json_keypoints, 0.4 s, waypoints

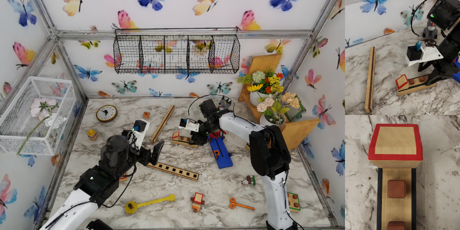R 436 -35 42, 14 49 -86, 97 -24 2, 55. L 283 138 272, 82 -48 -32, -51 -86 -1, 94. Camera -120 62 867, 65 0 -76, -1 -100 0
{"right": {"points": [419.3, -93.5, 144.8, 399.7, -25.7, 40.8, 472.4, -43.4, 42.4]}, "left": {"points": [184.9, 195.6, 311.1, 253.9, 89.1, 271.7, 312.0, 187.6, 272.8]}}

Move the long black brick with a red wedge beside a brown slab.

{"right": {"points": [421.8, -85.0, 123.9, 399.7, -18.6, 19.6, 471.6, -36.0, 19.5]}, "left": {"points": [185.0, 195.1, 311.0, 255.0, 89.0, 272.0, 312.1, 188.1, 272.5]}}
